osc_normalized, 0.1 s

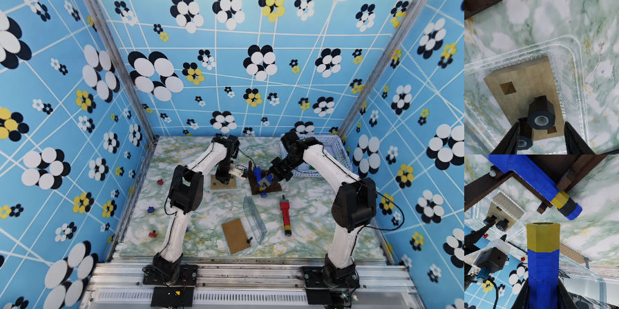R 344 -86 167, -8 57 -82, -68 -63 -38, 26. L 399 108 79, -1 0 -100, -98 20 1, 43. Camera -124 65 896, 64 1 -77, 1 -100 0

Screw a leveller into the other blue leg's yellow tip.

[0.000, 0.000, 0.000, 0.000, 0.000, 0.000, 0.99, -0.001, 0.000, -0.019, 0.000, 0.000, 0.000, 0.08]
